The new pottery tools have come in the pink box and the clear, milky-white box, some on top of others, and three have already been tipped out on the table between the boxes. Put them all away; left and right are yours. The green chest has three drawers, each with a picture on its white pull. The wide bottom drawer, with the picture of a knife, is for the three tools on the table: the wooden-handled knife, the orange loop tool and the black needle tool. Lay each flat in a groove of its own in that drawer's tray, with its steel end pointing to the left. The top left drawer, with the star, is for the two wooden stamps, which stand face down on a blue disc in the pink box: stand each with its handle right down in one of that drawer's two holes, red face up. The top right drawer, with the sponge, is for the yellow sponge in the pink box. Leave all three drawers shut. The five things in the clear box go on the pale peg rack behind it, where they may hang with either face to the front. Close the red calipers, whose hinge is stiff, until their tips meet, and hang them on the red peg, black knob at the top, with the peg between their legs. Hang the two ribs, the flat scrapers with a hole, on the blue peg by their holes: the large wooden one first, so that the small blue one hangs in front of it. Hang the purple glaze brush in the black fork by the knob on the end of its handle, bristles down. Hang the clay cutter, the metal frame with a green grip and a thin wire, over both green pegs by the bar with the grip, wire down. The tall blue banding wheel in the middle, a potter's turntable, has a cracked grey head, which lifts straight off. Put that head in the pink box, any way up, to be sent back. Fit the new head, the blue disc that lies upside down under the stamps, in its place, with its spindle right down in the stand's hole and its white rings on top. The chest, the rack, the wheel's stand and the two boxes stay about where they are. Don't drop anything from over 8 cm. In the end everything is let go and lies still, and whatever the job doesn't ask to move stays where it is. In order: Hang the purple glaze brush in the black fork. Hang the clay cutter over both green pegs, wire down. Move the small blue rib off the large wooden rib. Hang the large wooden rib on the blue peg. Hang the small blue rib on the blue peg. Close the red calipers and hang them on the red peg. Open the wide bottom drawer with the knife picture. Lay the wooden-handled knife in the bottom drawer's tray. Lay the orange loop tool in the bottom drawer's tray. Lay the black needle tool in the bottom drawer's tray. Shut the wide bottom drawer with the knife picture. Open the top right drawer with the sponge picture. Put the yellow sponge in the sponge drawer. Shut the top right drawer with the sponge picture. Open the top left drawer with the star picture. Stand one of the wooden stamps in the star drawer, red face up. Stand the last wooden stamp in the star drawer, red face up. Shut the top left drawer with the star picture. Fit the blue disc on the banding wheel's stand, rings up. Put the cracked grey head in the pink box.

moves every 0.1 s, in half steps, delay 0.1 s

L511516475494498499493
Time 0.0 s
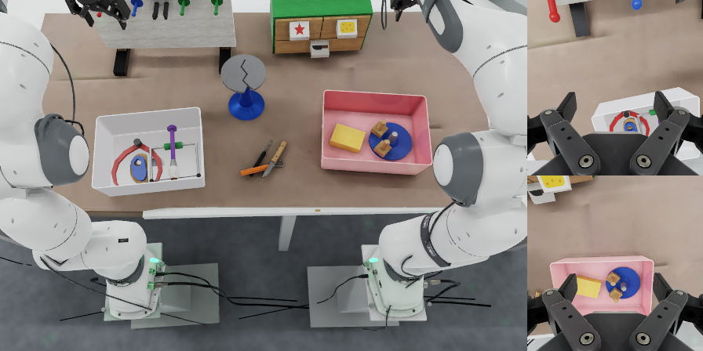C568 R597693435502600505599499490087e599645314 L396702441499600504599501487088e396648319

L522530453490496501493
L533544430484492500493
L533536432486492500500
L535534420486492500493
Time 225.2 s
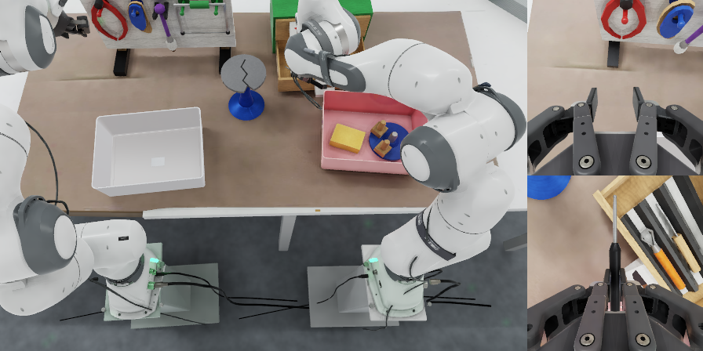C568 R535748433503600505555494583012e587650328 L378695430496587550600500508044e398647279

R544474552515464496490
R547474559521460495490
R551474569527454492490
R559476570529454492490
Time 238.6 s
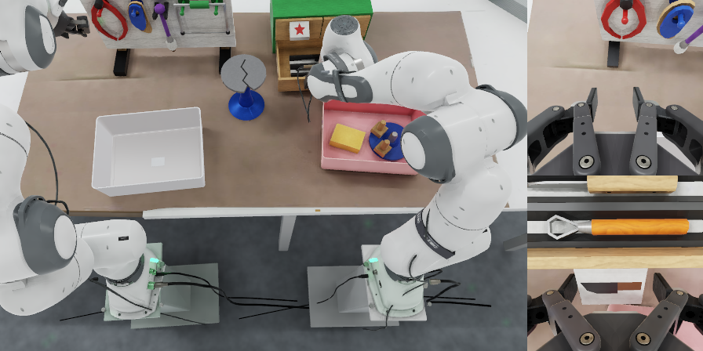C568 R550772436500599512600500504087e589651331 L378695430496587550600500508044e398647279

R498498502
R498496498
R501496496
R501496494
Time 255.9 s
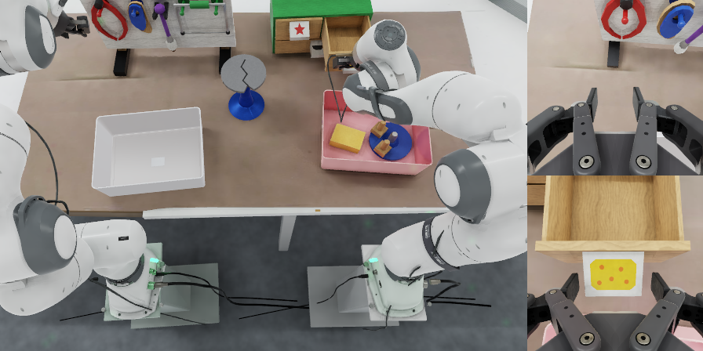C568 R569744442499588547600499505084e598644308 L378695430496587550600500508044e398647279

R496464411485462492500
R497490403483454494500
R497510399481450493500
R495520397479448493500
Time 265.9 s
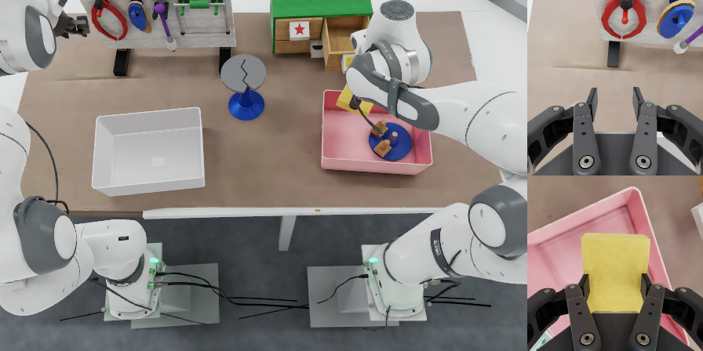C568 R568738408497600503547499588058e608643296 L378695430496587550600500508044e398647279

R512474580493528493490
R511464588495532495490
R510470574495528495490
R510470578495526495490
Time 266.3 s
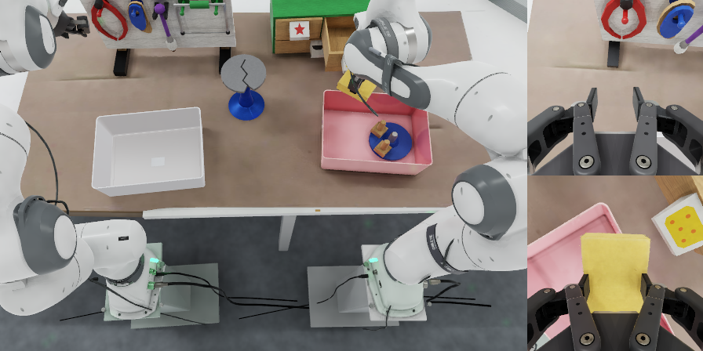C568 R568734418498600502556499583058e603643304 L378695430496587550600500508044e398647279

R509472582495526495490
R510470592495526495490
R510478574493522495490
R508484580493520493490
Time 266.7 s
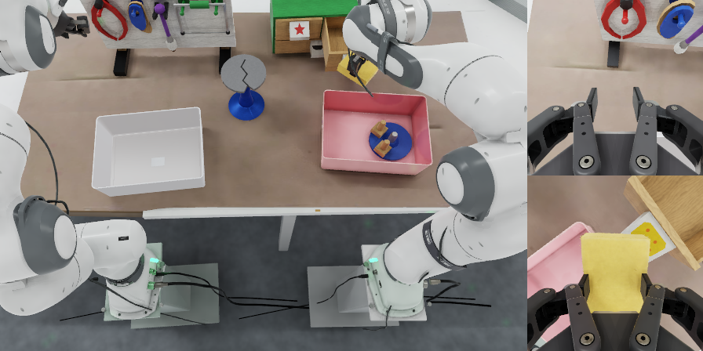C568 R569729429497600503563500578058e598644312 L378695430496587550600500508044e398647279

R505486585493520493490
R503486597495520495490
R506490579495516495490
R505496583495514495490
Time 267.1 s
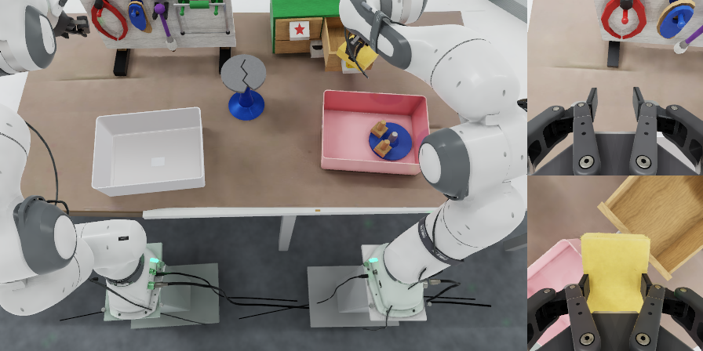C568 R568726440498600502567500574058e594647321 L378695430496587550600500508044e398647279

R504500589495512495490
R501500599495510495490
R503502581495508495490
R503508587495506495490
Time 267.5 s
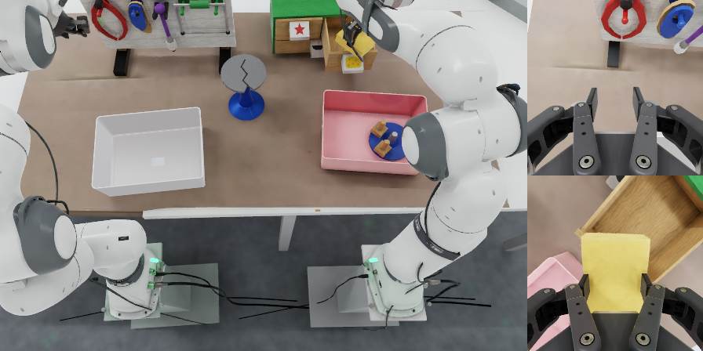C568 R568725451498600502570500571058e589651331 L378695430496587550600500508044e398647279

R502512591494504497490
R503510583494502497490
R505522571494502497490
R507534557
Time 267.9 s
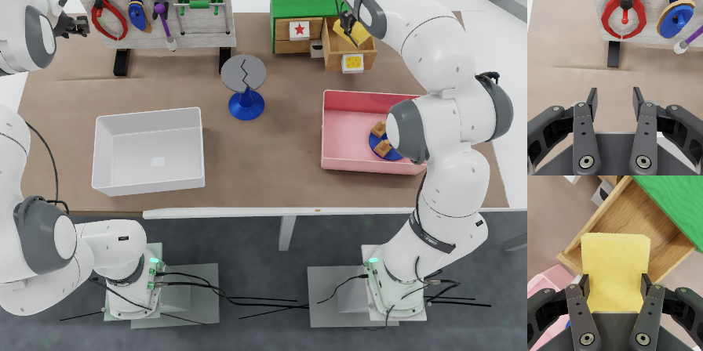C568 R567726462499600502571500571058e586658342 L378695430496587550600500508044e398647279

R505548537
R505554521
R504560513
R505562511
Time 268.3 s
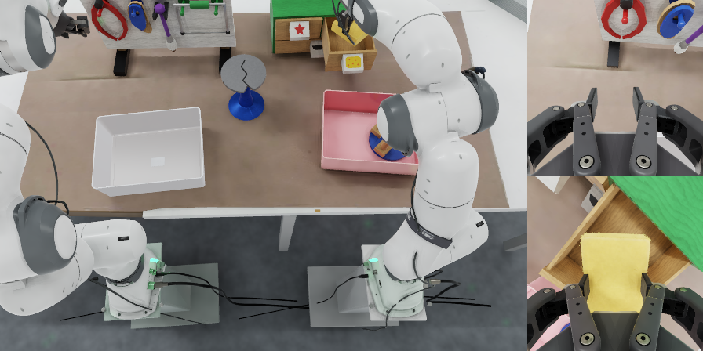C568 R567732467500600500571500570058e584662348 L378695430496587550600500508044e398647279

R505570509
R507572505
R508560503
R508552501
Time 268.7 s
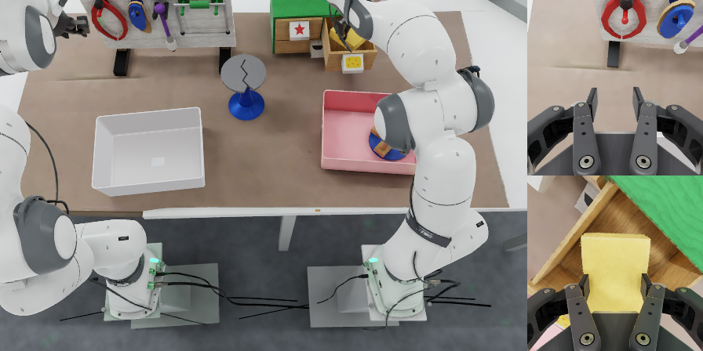C568 R567741468500600500571500570058e583664349 L378695430496587550600500508044e398647279

R506544501
R506540503
R504538503
R506534503
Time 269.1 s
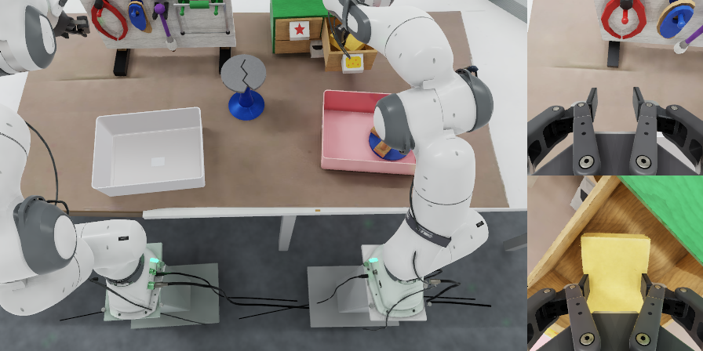C568 R567746467500600500571500570058e583664350 L378695430496587550600500508044e398647279

R506532503
R506532503
R505528505
R503524504
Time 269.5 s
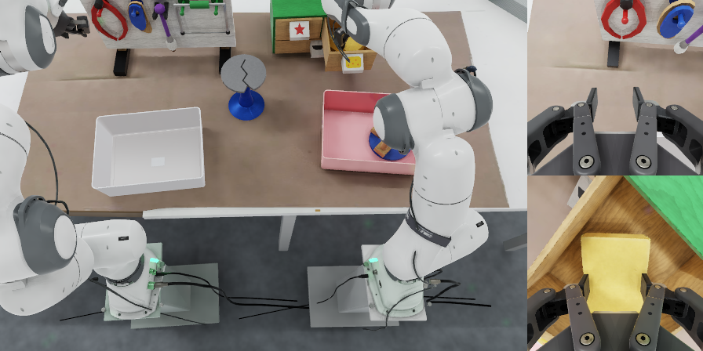C568 R567750467500600500571500570058e583664350 L378695430496587550600500508044e398647279

R503522504
R503518504
R505516505
R505514505
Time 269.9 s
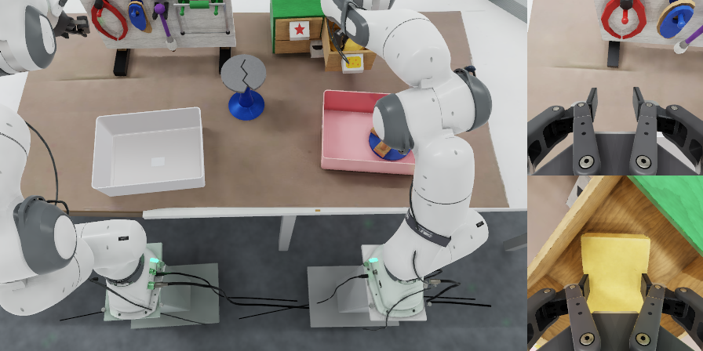C568 R567751467500600500571500570058e583665350 L378695430496587550600500508044e398647279

R505514505
R506512503
R504508503
hold
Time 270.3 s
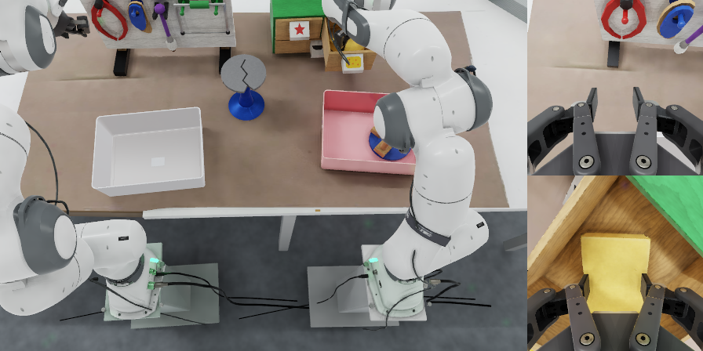C568 R568753468500600500572501570058e583665351 L378695430496587550600500508044e398647279

hold
hold
hold
hold
R500498500500500498529
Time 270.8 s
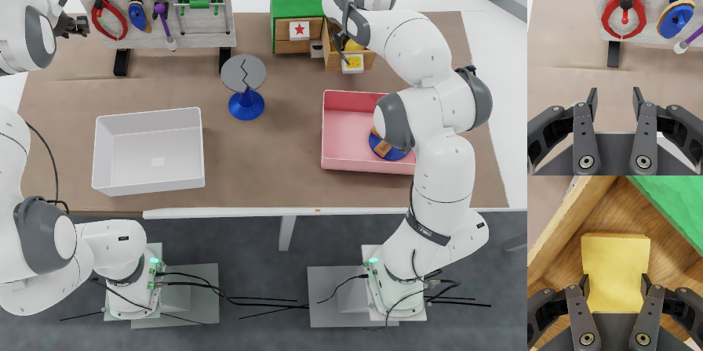C568 R567753468499600499571501570058e583665351 L378695430496587550600500508044e398647279

R500498500500500498529
R500498500500500498529
R500498500500500498524
R502498500500500498511
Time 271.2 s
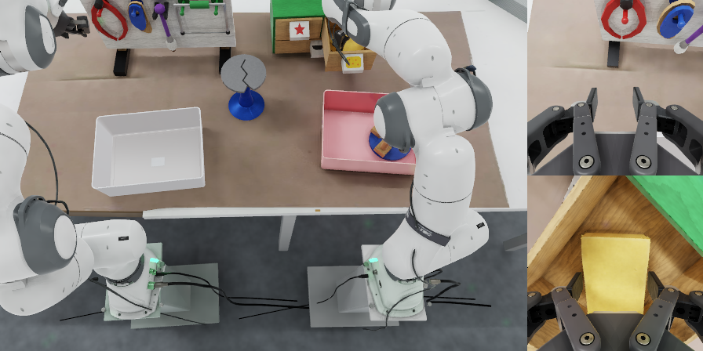C568 R567753468499600499571501570082e583665351 L378695430496587550600500508044e398647279

hold
hold
hold
hold
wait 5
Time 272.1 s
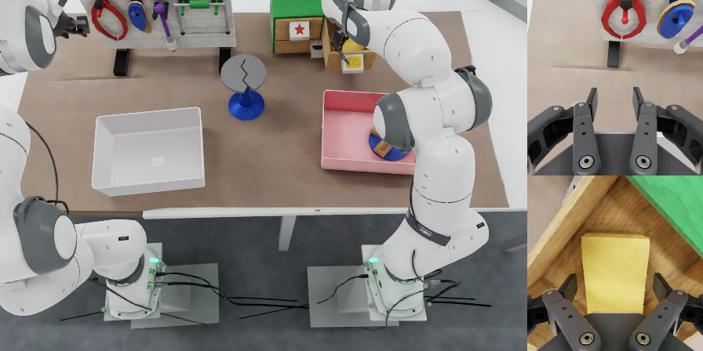C568 R567753468500600500571500570087e583665351 L378695430496587550600500508044e398647279

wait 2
R500450498
R500402498
R500380488504506503500
R499378478507514505500
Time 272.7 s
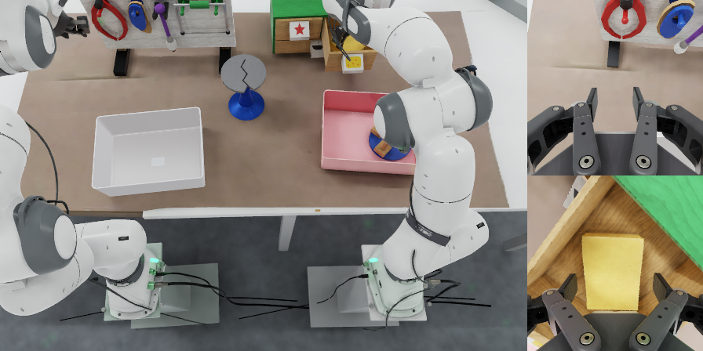C568 R567744469500600501571499570087e584664350 L378695430496587550600500508044e398647279

R501414460513526508500
R504448442517534510500
R503482430521540513500
R503500420524544513500
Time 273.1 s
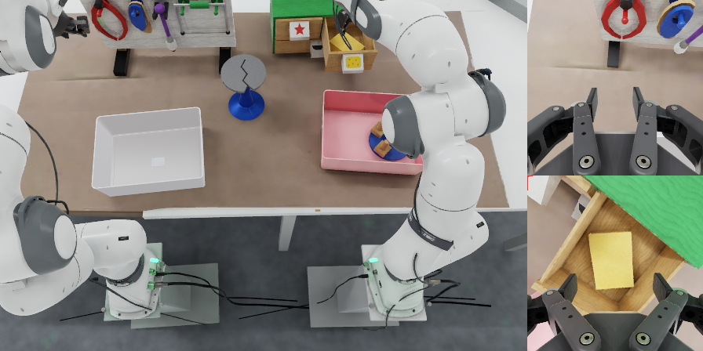C568 R568733468498600509579496561087e586659343 L378695430496587550600500508044e398647279

R502508411526546516500
R502508407528546516500
R502506405528546518500
R502504405528546518500
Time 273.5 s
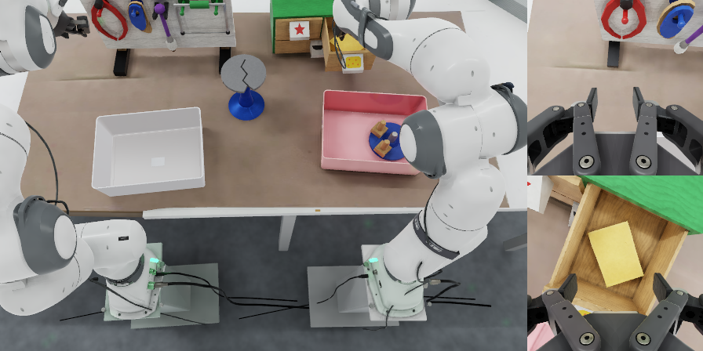C568 R568733462497597524591493541087e590650330 L378695430496587550600500508044e398647279

R504506410528544518500
R503508414528542518500
R500516421524536517500
R500524427520532517500
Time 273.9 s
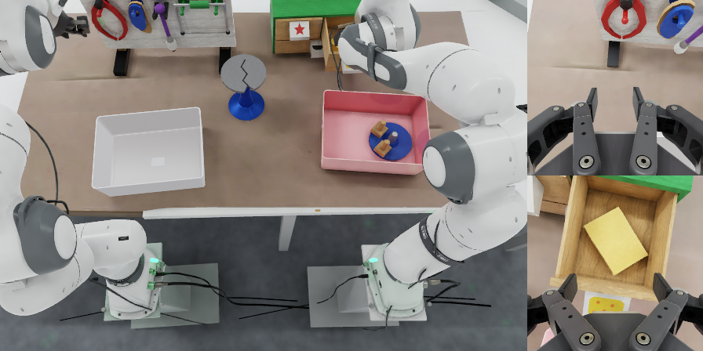C568 R569734453498592538598494519087e596646317 L378695430496587550600500508044e398647279

R498538439514524514500
R501548450511518510500
R503560462507512507500
R506566471505508505500
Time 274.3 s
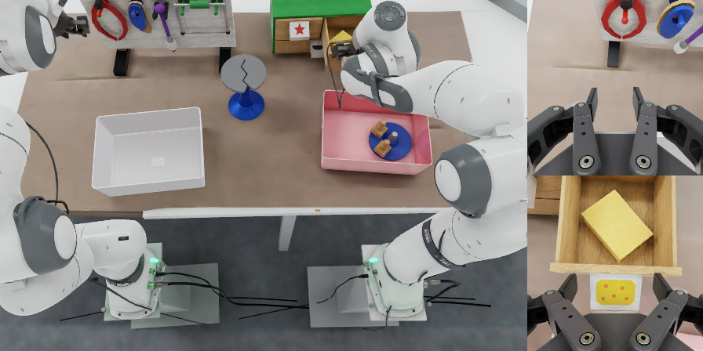C568 R568740447499589545600498507087e599644312 L378695430496587550600500508044e398647279

R506556499503506504500
R506546529503504504500
R504530565
R500520591
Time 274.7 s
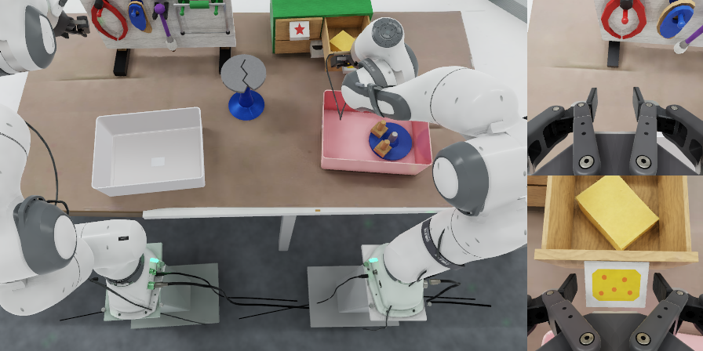C568 R568747446498589547600499506087e598645313 L378695430496587550600500508044e398647279

R499514585
R497510596
R497510602
R499508587
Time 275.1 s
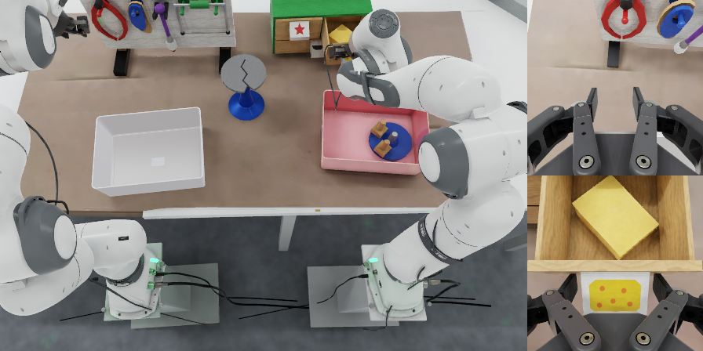C568 R568748456498588547600499505087e594647321 L378695430496587550600500508044e398647279

R498508591
R498508591
R499508572
R499508572
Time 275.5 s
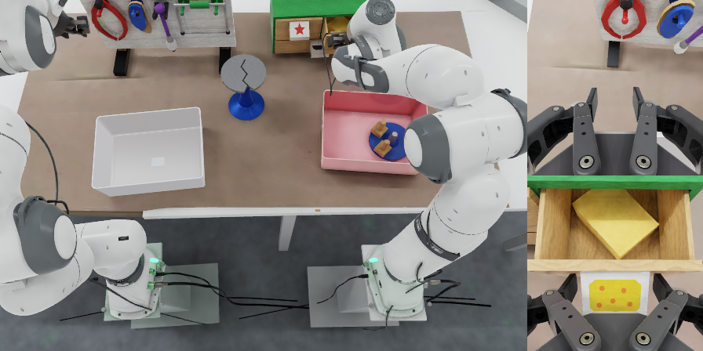C568 R567749467499588548600499505087e590650330 L378695430496587550600500508044e398647279

R499508568
R499506554
R499506552
R500506546
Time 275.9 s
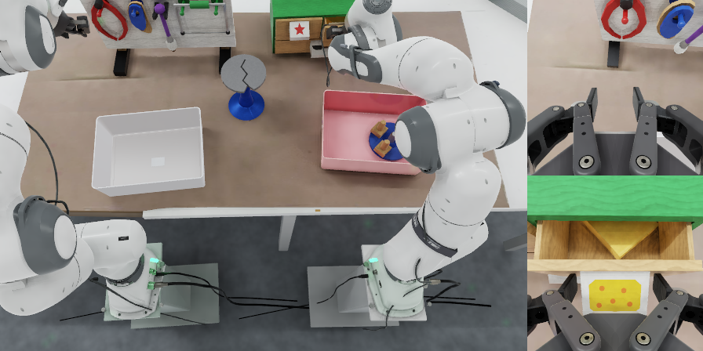C568 R567749474499588548600498505087e588653335 L378695430496587550600500508044e398647279

R501506540
R501506538
R500508534
R500508530
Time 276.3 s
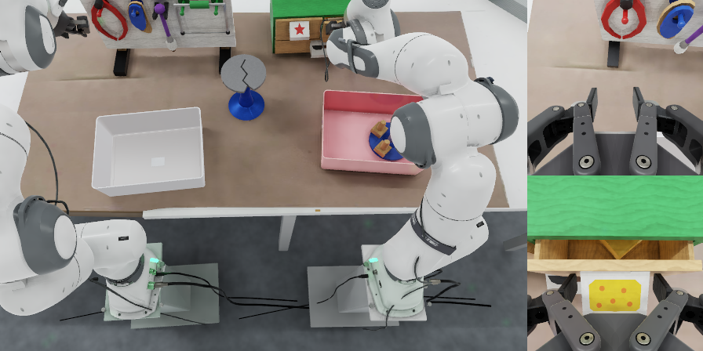C568 R567749478500588548600498505087e587655339 L378695430496587550600500508044e398647279

R500508528
R500508528
R501508526
R500508528
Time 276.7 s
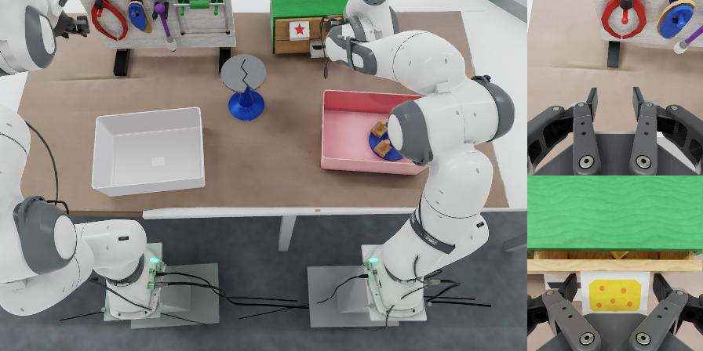C568 R567749481500588548600498505087e586656340 L378695430496587550600500508044e398647279

R501508522
R502508518497500506500
R502508514497500506500
R500508512495500505500
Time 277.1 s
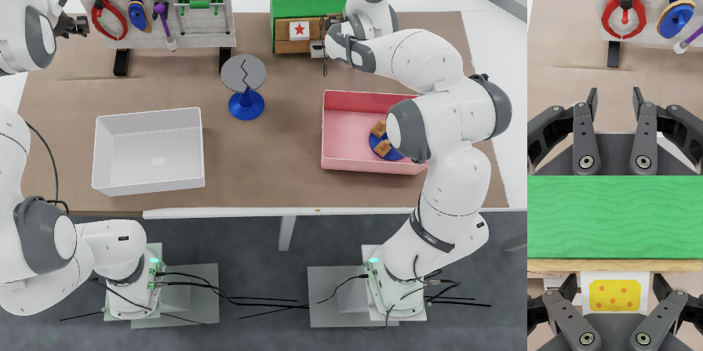C568 R567749483500588548600498505087e586657342 L378695430496587550600500508044e398647279

R500508512497500506500
R500508512
R502506512
R502504512
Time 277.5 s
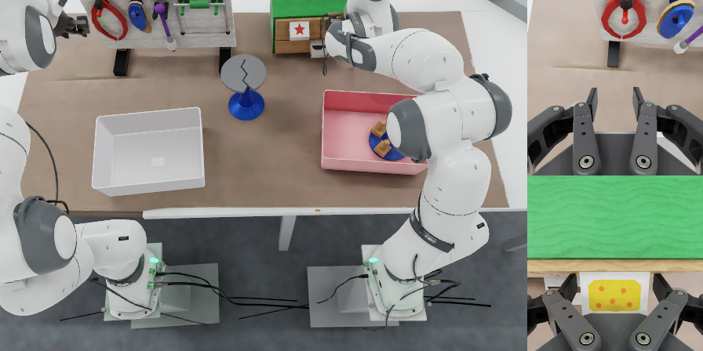C568 R567749482498588547600499505087e586658342 L378695430496587550600500508044e398647279

R500502512
R500502512
R500502512
R504490486
R505478458
R506470438
R510460411
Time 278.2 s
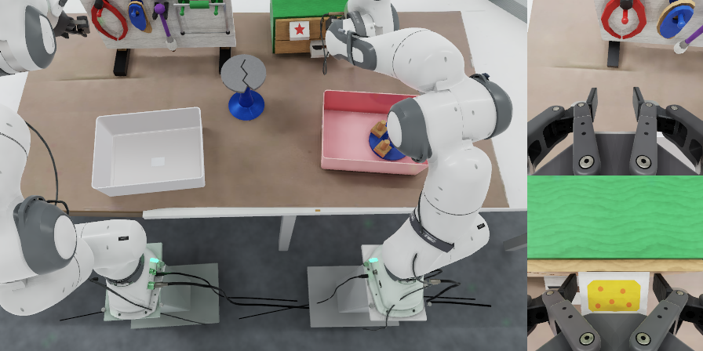C568 R567749482498589546600500505087e587657342 L378695430496587550600500508044e398647279

R511452386
R510450378
R495454372
R483458371
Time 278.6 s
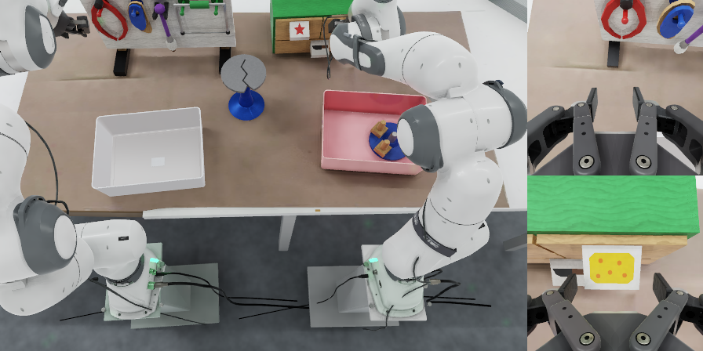C568 R568744474497589546600500506087e589653334 L378695430496587550600500508044e398647279

R453476395
R430490420
R431502442
R425510458
